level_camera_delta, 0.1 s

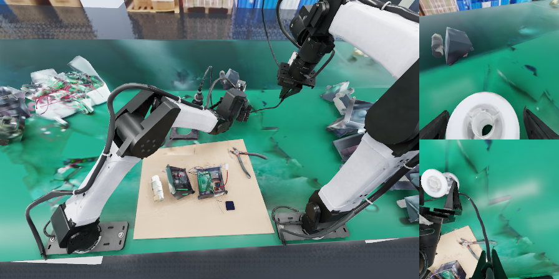R 248 360 451, -5 99 16, 96 9 -26, 5. L 131 501 560, 37 38 85, 91 2 -40, 83. Camera 552, 2 80 60, 100 -2 0

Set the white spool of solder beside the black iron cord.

R500500500500500500495 L497489492501499499501
